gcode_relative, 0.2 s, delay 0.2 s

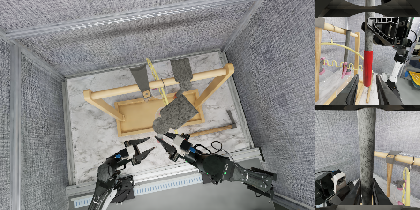R 215 5 549, 67 74 13, 75 -66 -7, 22. L 194 49 437, 26 -94 22, -96 -25 9, 41. Camera 179 16 1168, 22 -4 -97, -18 -98 0

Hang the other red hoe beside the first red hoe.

T1 G91 G1 X0.0 Y0.1 Z-0.4 A0.0 B0.0 C0.0 S0.0
T2 G91 G1 X3.4 Y-16.9 Z4.9 A0.1 B0.0 C-0.4 S39.4
